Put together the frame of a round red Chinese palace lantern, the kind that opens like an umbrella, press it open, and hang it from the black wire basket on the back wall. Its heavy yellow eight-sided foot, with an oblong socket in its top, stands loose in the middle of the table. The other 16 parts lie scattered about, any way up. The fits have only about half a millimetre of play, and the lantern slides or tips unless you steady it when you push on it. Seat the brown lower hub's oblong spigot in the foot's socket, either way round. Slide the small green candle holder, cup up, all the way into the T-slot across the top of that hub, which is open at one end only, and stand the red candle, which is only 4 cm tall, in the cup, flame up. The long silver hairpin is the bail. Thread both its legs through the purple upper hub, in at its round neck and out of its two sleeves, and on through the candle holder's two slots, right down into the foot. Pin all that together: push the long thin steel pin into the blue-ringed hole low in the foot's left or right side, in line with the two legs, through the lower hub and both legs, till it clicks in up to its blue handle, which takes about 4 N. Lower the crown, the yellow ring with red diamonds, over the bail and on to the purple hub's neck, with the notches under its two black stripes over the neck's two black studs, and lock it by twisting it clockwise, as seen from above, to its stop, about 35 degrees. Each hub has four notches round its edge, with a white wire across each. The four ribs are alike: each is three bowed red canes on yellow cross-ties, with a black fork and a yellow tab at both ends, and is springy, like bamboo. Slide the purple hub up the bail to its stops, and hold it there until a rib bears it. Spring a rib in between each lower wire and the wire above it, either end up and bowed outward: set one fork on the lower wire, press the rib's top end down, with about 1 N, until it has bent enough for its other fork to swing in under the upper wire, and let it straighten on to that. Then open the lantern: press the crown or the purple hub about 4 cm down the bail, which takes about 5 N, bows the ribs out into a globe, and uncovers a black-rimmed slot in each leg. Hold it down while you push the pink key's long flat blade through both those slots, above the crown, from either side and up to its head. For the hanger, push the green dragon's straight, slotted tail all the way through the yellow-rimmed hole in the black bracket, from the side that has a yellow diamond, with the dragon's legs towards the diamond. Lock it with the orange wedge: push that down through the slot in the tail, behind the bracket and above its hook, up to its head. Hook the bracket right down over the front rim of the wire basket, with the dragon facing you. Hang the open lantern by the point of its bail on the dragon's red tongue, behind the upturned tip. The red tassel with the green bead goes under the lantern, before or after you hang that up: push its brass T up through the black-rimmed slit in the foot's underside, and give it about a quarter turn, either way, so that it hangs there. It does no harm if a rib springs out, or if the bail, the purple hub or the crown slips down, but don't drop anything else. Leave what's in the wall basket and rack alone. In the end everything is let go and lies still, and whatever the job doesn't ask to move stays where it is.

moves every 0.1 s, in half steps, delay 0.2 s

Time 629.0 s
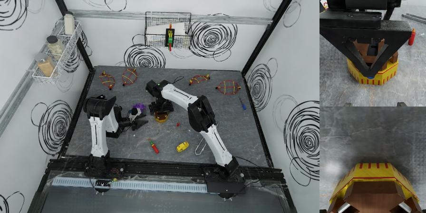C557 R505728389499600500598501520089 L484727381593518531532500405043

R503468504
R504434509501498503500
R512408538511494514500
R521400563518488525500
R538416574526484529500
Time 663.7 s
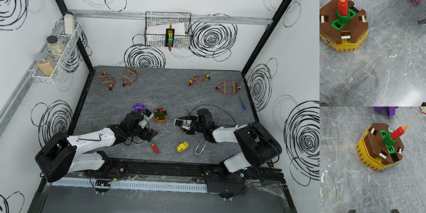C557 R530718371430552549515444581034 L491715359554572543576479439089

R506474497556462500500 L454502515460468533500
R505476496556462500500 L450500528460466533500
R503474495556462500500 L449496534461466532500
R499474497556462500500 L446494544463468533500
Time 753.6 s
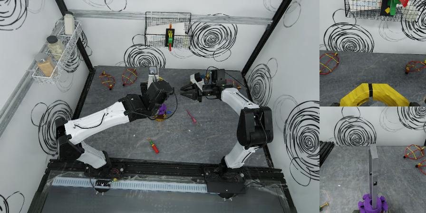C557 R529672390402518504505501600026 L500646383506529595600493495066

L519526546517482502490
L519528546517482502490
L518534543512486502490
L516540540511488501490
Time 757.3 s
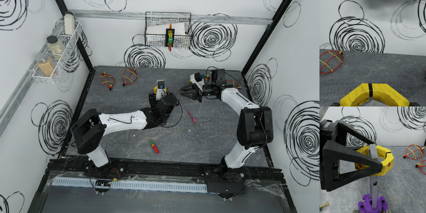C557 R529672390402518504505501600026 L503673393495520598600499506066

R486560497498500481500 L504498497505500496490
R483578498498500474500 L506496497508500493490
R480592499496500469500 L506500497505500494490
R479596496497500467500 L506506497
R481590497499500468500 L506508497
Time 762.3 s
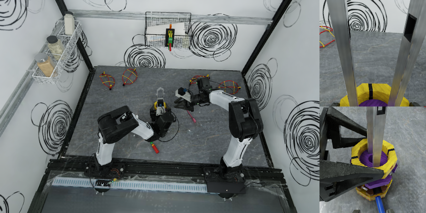C557 R524703390414550505506501600026 L503707393494518598600498506066

L502506496
L502504496
L503504495
L503504495
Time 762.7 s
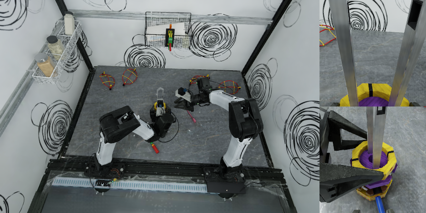C557 R524703390414550505506501600026 L503708393494518598600497506066

L502504496
L499504497
L499504497
L499504497
L498504499
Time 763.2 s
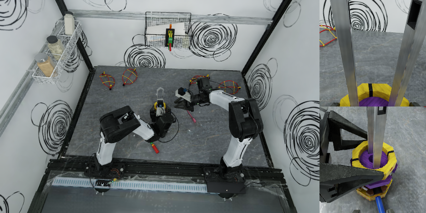C557 R524703390414550505506501600026 L503708393494518598600498506066

hold
L498504499
hold
hold
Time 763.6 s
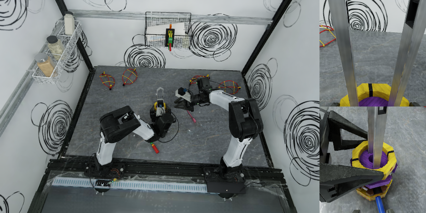C557 R524703390414550505506501600026 L503708393494518598600498506066

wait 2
R491480486489492508514
R483460471481484515514
R466416483484476523508
R452390493487472529500
R454404498489474526500
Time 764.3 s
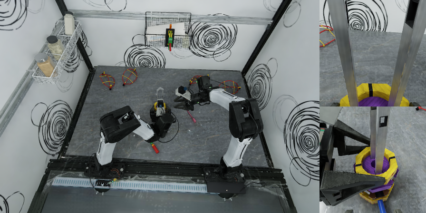C557 R522696389411546500501503600040 L503708393494518598600498506066

R463436497487478520500
R476472490482484513500
R482486491479486510500
R484488492482488509500
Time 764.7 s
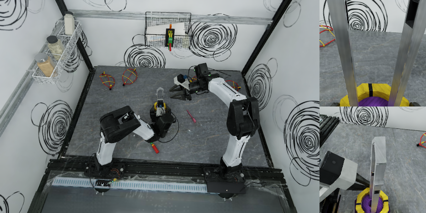C557 R516678391407536491490498599040 L503708393494518598600498506066

R482486495484488510500
R481486497486490511500
R478486502486490509500
R476490508488492510500
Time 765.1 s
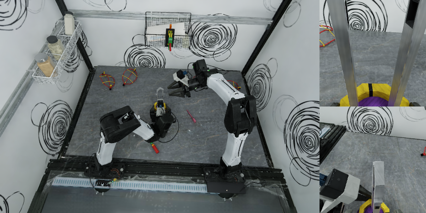C557 R513673391406531486485499599040 L503708393494518598600498506066

R472492510491492509500
R471500508490492506500
R469502507490494506500
R470510505489496503500
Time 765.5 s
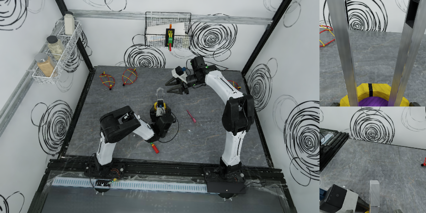C557 R510668392405528483482497598040 L503708393494518598600498506066

R473516504489496503500
R477518506490498502500
R478522507490500502500
R478524507491500500500
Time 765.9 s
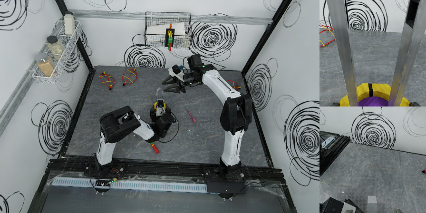C557 R506666392405526482480496598040 L503708393494518598600498506066

R478530504491500500500
R483530502491500500500
R488532498489500499500
R491530495490498497500
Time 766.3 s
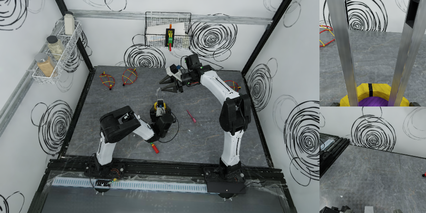C557 R503667392405525481480497598040 L503708393494518598600498506066

R492526494490498497500
R494524495490498497500
R496524495490500497500
R498524499490500497500
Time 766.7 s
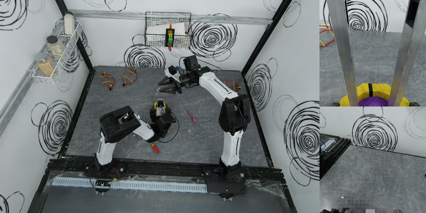C557 R502668391405525480479498598040 L503708393494518598600498506066

R498522499492500498500
R498520499493500496500
R498520499493500496500
R498520499493500496460
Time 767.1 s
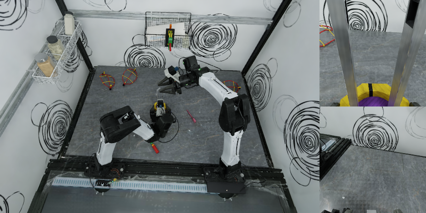C557 R502668391405525480479498598040 L503708393494518598600498506066

R500518500495500497460
R500518500495500497481
R499518502495500497490
R501518503495500497490
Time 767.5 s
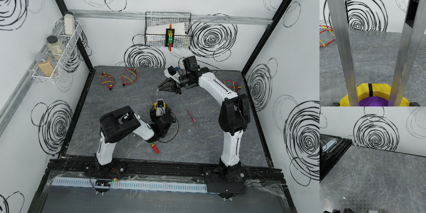C557 R501668391405525480479499598011 L503708393494518598600498506066

R499516502495500497490
R501516503
R501516503
R501516503
R500516504
R499516506
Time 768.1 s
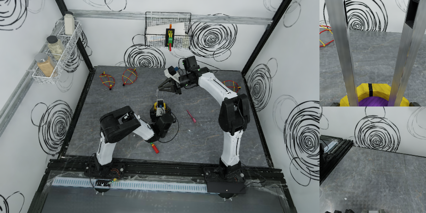C557 R501668391405524478478500598011 L503708393494518598600498506066

R499514506
R499514506
R501514507
R501514507
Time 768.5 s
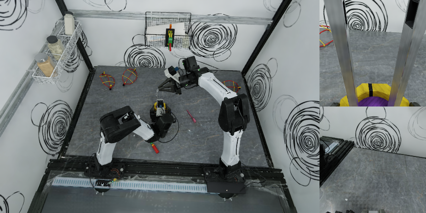C557 R501668390405523478477501597010 L503708393494518598600498506066

R501514507500504496490
R499516506500504496490
R499514506500504496490
R500516504500504496490
R501514503
R501514503
R501514503501502494490
R501514503501502494490
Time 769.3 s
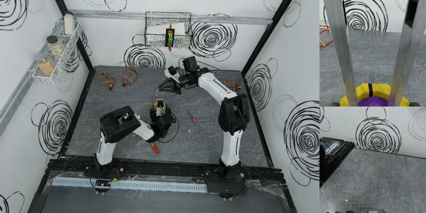C557 R501668390405522478477501597010 L503708393494518598600498507066

R500514504501502494490 L508494502501506498490
R500512504501504494490 L514490503502510496490
R500512504501504494490 L514492503502514496490
R500514504501504494490 L513492505502518496490
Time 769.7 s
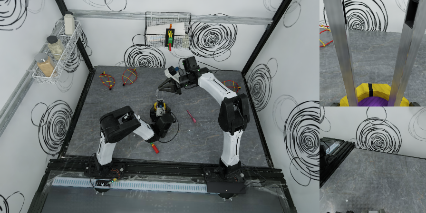C557 R501668390405522477477501597010 L503708393494517598600498506066

R500512504501504494490 L514492503501522498490
R500512504501504494490 L514494503501526498490
R500512504501504494490 L514492503501526498490
R500512504501504494490 L515492501501528498490
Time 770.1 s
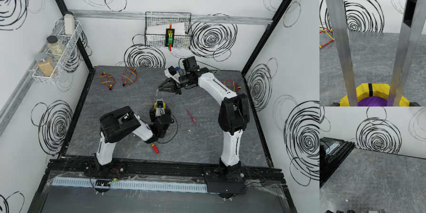C557 R501668390405522477477501597010 L503708393499516599600498501066

R502512505501504494490 L515494501500528500490
R502512505501504494490 L515492501498528499490
R500512504501504494490 L515494501498526499490
R500512504501504494490 L513494500498526499490
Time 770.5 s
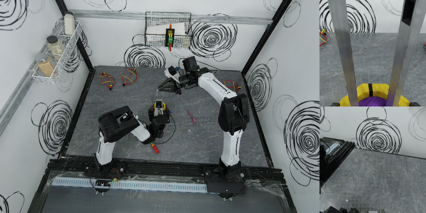C557 R501668390405522477477501597010 L503708393509516598600498492066

R500512504501504494490 L508496502500520500490
R500512504501504494490 L502498501497514501490
R502512505501504494490 L496500503497510501490
R500512504501504494490 L496500503497506501490
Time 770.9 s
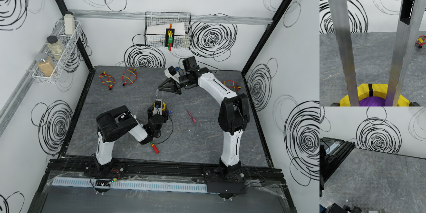C557 R501668390405522477477501597010 L504708393516516597599498484066

R500512504501504494490
R502512505501504494490
R500512504501504494490
R500512504501504494490
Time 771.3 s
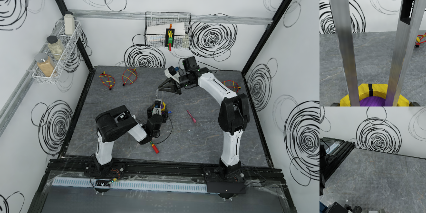C557 R501668390405522477477501597010 L504708393517516597598498483066

R500512504501504494490
R500512504501504494490
R500512504501504494490
R500512504501504494490
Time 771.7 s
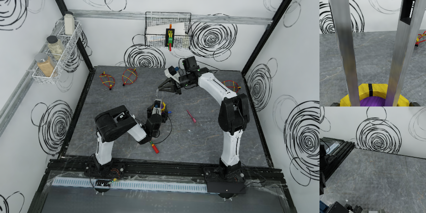C557 R501668390405522477477501597010 L504708393519517597598498481066

R502512505501504494490
R500512504501504494490
R500512504500502496490
R500512504501502494490
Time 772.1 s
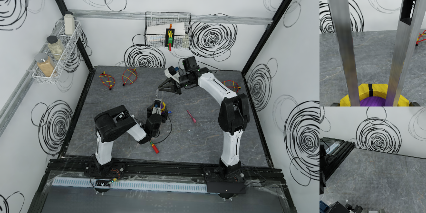C557 R501668390405522477477501597010 L504708393519517597598498481066

R500512504501502494490 L507496499500504500490
R500512504500502496490 L514494498501510498490
R502512505 L517494498503512499490
R502512505500504496490 L517494498503516499490
R500512504500504496490 L517494498503520499490
R500512504500504496490 L517494498503524499490
